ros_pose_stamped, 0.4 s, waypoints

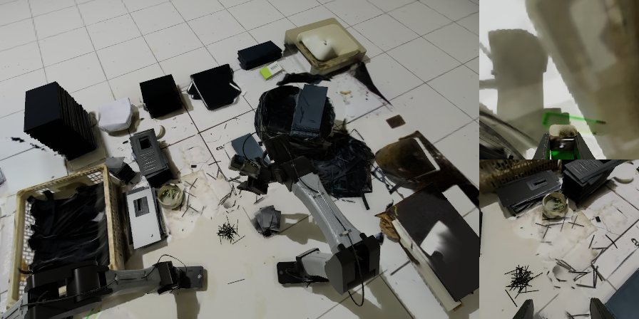R 260 -18 241, 16 72 -68, 98 -22 0, 49. L -128 539 43, -1 -10 -100, 99 -15 1, 22. Camera -92 -11 987, 50 0 -87, -4 -100 -2
right_pose: {position: {x: 0.2601, y: -0.0184, z: 0.2412}, orientation: {x: -0.714, y: -0.573, z: -0.315, w: 0.250}}
right_gripper: {position: 0.0493}
left_pose: {position: {x: -0.1283, y: 0.5386, z: 0.0433}, orientation: {x: 0.758, y: 0.651, z: -0.035, w: 0.033}}
left_gripper: {position: 0.0221}

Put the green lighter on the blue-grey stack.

right_pose: {position: {x: 0.2438, y: 0.0012, z: 0.2314}, orientation: {x: -0.671, y: -0.611, z: -0.310, w: 0.284}}
right_gripper: {position: 0.0494}
left_pose: {position: {x: -0.1330, y: 0.5485, z: 0.1214}, orientation: {x: 0.733, y: 0.681, z: -0.015, w: -0.010}}
left_gripper: {position: 0.0155}
